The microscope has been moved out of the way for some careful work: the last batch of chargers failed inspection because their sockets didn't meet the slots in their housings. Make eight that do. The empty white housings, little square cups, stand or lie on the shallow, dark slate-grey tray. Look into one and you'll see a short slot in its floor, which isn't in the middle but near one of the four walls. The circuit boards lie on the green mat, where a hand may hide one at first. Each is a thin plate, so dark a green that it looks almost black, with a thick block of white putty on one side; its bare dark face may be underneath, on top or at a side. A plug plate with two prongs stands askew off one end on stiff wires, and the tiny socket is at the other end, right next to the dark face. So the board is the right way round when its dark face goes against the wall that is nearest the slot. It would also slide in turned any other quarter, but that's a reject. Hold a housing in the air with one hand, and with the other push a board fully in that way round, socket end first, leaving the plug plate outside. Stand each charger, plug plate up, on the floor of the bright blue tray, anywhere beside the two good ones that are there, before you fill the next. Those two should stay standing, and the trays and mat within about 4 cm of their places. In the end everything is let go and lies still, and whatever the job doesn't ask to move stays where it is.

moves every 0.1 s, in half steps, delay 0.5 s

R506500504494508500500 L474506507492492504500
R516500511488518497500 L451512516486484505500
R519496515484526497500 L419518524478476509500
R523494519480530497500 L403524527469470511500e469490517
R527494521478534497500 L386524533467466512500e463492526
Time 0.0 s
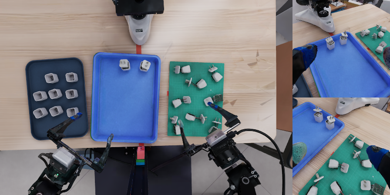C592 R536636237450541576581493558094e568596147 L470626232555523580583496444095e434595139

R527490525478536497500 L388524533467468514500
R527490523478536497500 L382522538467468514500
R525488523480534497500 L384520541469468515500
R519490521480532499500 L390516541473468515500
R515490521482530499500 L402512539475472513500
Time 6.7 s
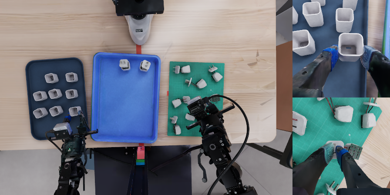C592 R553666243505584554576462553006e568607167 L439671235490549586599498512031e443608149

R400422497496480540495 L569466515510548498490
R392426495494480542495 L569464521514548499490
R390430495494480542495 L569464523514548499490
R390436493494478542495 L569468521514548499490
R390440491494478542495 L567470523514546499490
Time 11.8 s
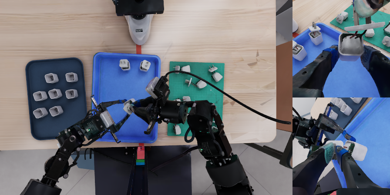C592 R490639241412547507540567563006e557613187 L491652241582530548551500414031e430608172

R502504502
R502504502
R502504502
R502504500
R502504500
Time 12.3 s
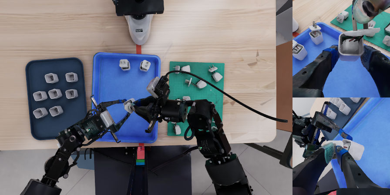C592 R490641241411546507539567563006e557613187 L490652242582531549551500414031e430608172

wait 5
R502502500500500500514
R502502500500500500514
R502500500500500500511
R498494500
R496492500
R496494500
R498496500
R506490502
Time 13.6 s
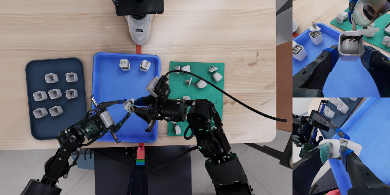C592 R491642241412548507541566563018e557613188 L491652242582530548551500414031e430608172

R514484505
R528478507 L489506516498488502490
R535472512 L478510531496476504490e496498504
R542476508504496490500 L468516549492462506490e504502502
R546484500507490482500 L466526548488460507490
R557504491511486477500 L457528562490450506490
R563522483511484471500 L459534566488446503490
R565538475512480467506 L459544562486446505490
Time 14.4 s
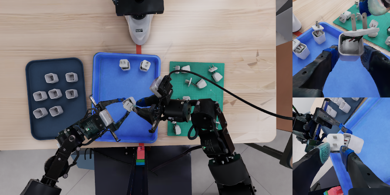C592 R494639241412547505540567562018e560611188 L488652246576531557560500420031e431609172

R564546469512478467506 L463544562488446505490
R560554463510478464506 L471542559490450504490
R556558463508478464500e536474492 L478542551490454502490
R548556464508478466505e532474496 L486538537492464502490
R548558466508478466500 L493532530494472502490
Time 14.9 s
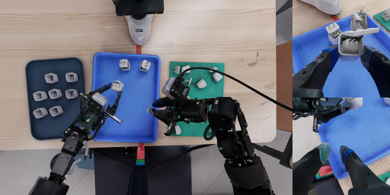C592 R508640239424564500544553573020e568607188 L476661260545543578587499451031e437612173

R533546474507482474500 L497530522496482502490
R527544475505486478500 L499528518500490500490
R521538479505488482500e514486503 L499524514
R515534481503488486500e514486509 L500522510
R513530487503490486500 L502514508
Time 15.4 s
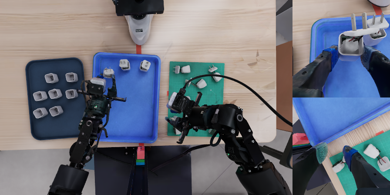C592 R523654232448585495543532584028e574602187 L468672270512551585599500487031e448616180

R506524496504494490500 L502512506
R502514498502496494500 L504506504
R494506498e502496508 L504504500
R496502500e504494508 L504504498
L502504498
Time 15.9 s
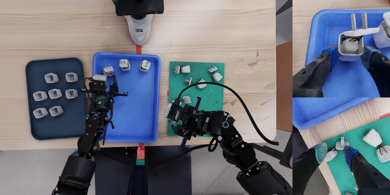C592 R528664227463593493538522590028e576601186 L467678272507552585600500491031e453616185

R504500502 L502504498
L502504498
L502504498
hold
L502502498
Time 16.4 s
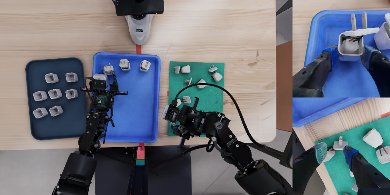C592 R528666226465593494537520591028e575601187 L467678273507550586600500492031e454616186

L502502498498500500520
L502502498498500500520
L502502498498500500517
hold
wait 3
L498492494
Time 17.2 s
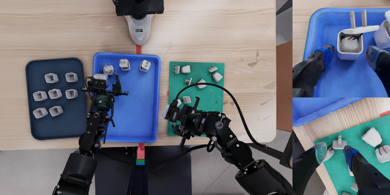C592 R528666227465594494537520591028e576601187 L468679273507552585600500492049e454616186

L497484488
L495474478
L490474467
L490468461
L488466457
L463464446500490502500
L435466437500482502500
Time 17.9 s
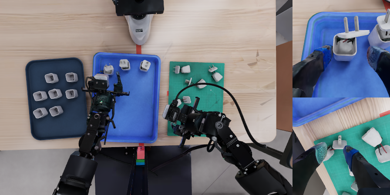C592 R528666227465594494537520591028e576601187 L469675272508551585600499491049e452616182

L403480425496474502496
L386492420496472502500
L374500420496470504494
L372504420496470504500
L373506424496468502495
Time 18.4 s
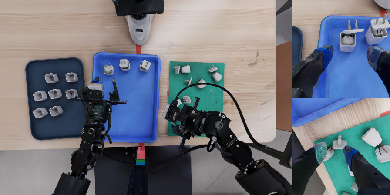C592 R528666227465594494537520591028e576601187 L463665263503550587600499497049e446615169

L373510426496468502500
L379512432496472504500
L383516436498474504500
L402520447496476502500
L420520458496480502500
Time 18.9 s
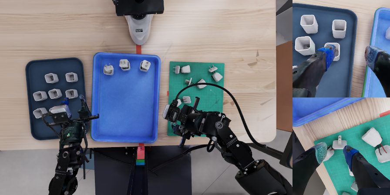C592 R528666227465594494537520591028e576601187 L434663246480551584597499524042e440610155

L447520475500486502500
L459524484500490502500
L480514495
L490500504
L496496504
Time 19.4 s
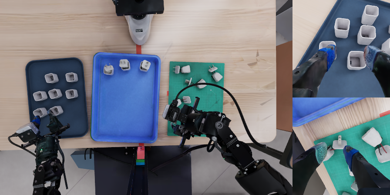C592 R528666227465594494537520591028e576601187 L410666233462552577590500544040e437606149

L496496504
L496496504
L498498502
L498498502
hold
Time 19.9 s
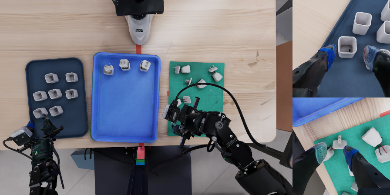C592 R528666227465594494537520591028e576601187 L404669230459552575588501548040e437606150

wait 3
R498522502498500498500 L496520502500498500500
R496542504496500496500 L492538506
R488548499 L494546508
R484544497 L501544512
R488534497e491502520 L502540508
R490526496e497496522 L504528510
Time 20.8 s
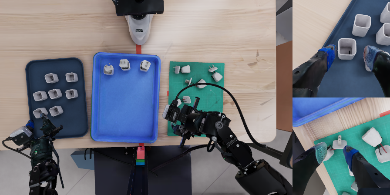C592 R529667227466594494538519591028e575601188 L403670231458551575587501548040e437607152

R494516500 L504516510
R502512500 L506512506
R498506500500498500489 L506506504502500500494
R496502500500498500489 L506504502502500500494
R494500500500498500493 L506502500
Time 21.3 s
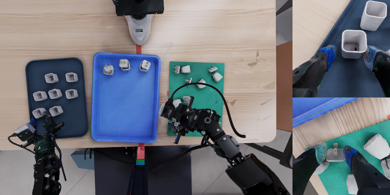C592 R525676227466594492537521590028e571604190 L401679232457551574587501550040e439610158

R494500500 L506502500
R494500500 L506502500
R494500500 L506502500
R496500500500500500482 L506502500498502500465
R498500500500500500482 L504502500498502500465
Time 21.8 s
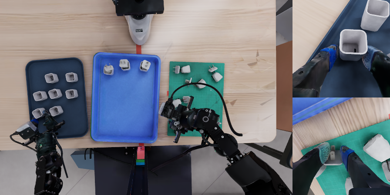C592 R527678227467594492538520590019e571604192 L401680233456551574586501550035e439612161

R498500500500500500494 L502502498500500500470
L500502498500500500470
L502502500500500498470
hold
hold
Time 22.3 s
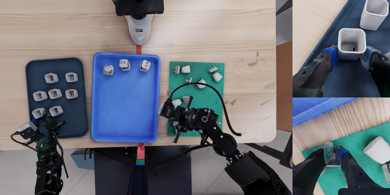C592 R526678227467594492537520590006e571604192 L401680233457551575587501550031e439611160

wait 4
R496480498504496504496 L502478500500506502490
R490460496506492506496 L506458500502510502490
R480442495515480513496 L512438499508526508490
R472440491525470519496 L514432495511540513490
R463434486531462525496e542458494 L530434493513550515490
R457430482531460529496e540456500 L542434494513554517490
R453430480533456528496 L558442497513558517490
R449428484535456528496 L566450497513558517490
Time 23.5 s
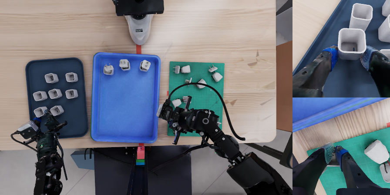C592 R524672227464593495530517594006e574601191 L406674235464549580591499542031e437609156

R445430479533456530496 L570458499513558515490
R447434477531458529496 L574460502515558515490
R447436479531458527496e511476521 L576464504517558515490
R445434481533458528496e507478528 L580468506517558515490
R445436485535458528496 L580470508517558515490
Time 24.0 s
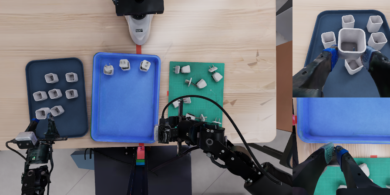C592 R512655224442581504494491599006e581594190 L419659235501534594600507496031e429601150

R443436483535458530496 L578470512519558515490
R439438485535458530496 L580472512519558513490
R435436485533456530496 L579472514521556513490
R435440487533458530496 L579474516521556513490
R434442491533460530496 L579476516521558513490
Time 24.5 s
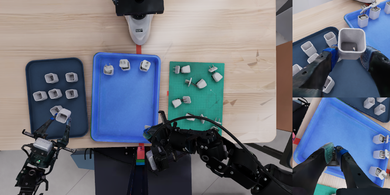C592 R498639220423564500465458584006e582591193 L441653234545526586584520450031e423597154

R440456497529464525496 L575478518521554513490
R444464501527466523496 L571480519521550511490
R461490512521474517496 L559482517518542509490
R473508519517478515496 L553484517516536505490
R491522520512486509496 L539486514514528505490
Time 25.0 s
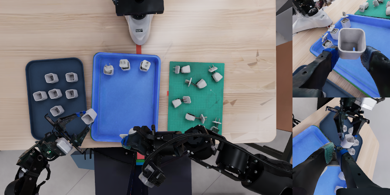C592 R482624216412544484455427551006e576593201 L463648234580522555546535419031e421599164

R501522516508490506496e482516499 L533490514510522504490
R506514510504496502496e492514494 L518492511506512500490
R500502508 L506494508
L498498504
hold
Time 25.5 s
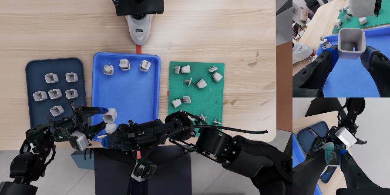C592 R473622219410533471459412526006e568596209 L478647235593524526512547413031e422601175

hold
R500502504498498502496
R502508510
R503512516500498502496
R504512510
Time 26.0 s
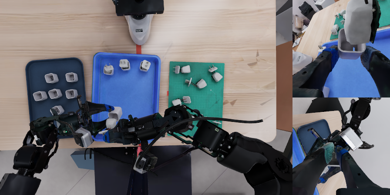C592 R473624220411534470459412523006e566598209 L480646236595524522508549413031e423602179

R502510508e492510494
R504504506e494510494
R504500506
R512500505
R518498507
R518496509
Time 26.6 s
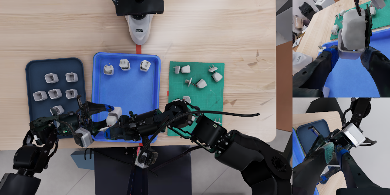C592 R474626222411533468460411522006e565598209 L480646236595523522508549413031e423602179

R510506506506502492496
R504516504513504487496
R500522502517504483496
R498522502519506483496
R498522500519504483496
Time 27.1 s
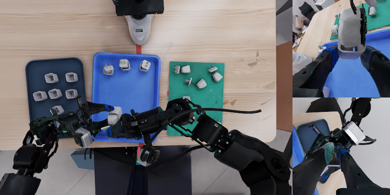C592 R475625223411531467460411523006e565599208 L480645236595523522508549413031e423602179

R500514498511502488496
R500514498508502490496e496508494
R498520500513502487496e494510494
R496524502513506485496
R498514502508504492496
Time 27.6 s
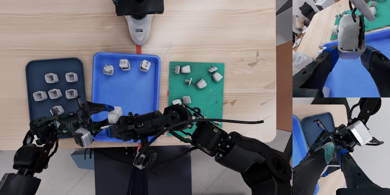C592 R474628223414544476452413513006e565599208 L480646236595523522508549413031e423602179

R500512500
R502516504
R504518504
R506518506
R506520508
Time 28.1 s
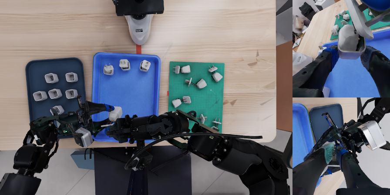C592 R473632223418554482444417506006e564600208 L480646236595523522508549413031e423602179

R506520508
R504514504
R502508500
R502506500
R502506500
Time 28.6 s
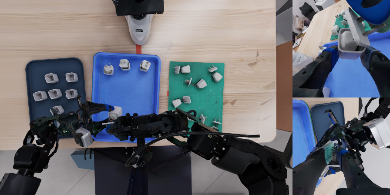C592 R474635225417554483445417506006e564600208 L480645236595523522508549413031e423602179

R502506500
R502506500
R502504500
hold
hold
hold
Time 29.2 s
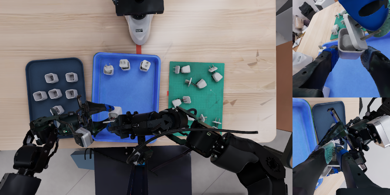C592 R474636225417553482445417505006e564600208 L480646236595524522508549413031e423602179

hold
R502502500500500498514
R502502500500500498514
R500500500500500500511
R498494500
R498496500
R498496500
hold
R506492496
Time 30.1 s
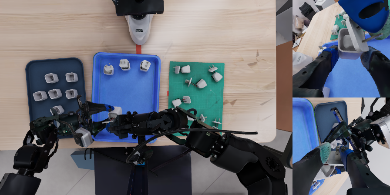C592 R474637225418555482444418506018e563600208 L480646236595523522508549413031e423602179

R514488491
R525482485 L513500517494490502490
R531476481 L526500533486480501490
R555482491492512496505 L548500552480470497490
R574492502486522491505 L561508561474464495490
